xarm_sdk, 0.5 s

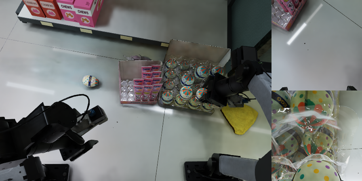R 262 -281 124, 13 35 -93, -94 33 -1, 47. L 106 105 238, 25 -49 -84, -89 -46 0, 66. Camera 0 -4 785, 39 -4 -92, -2 -100 3
right.set_servo_cartesian([262.0, -280.6, 124.3, -179.3, 22.1, -109.1])
right.set_gripper_position(436)
left.set_servo_cartesian([106.4, 105.1, 238.0, 179.8, -33.1, -62.5])
left.set_gripper_position(610)

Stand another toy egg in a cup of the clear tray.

right.set_servo_cartesian([264.3, -274.5, 123.3, -180.0, 24.6, -108.3])
right.set_gripper_position(372)
left.set_servo_cartesian([106.4, 105.1, 238.2, 179.8, -33.2, -62.5])
left.set_gripper_position(605)
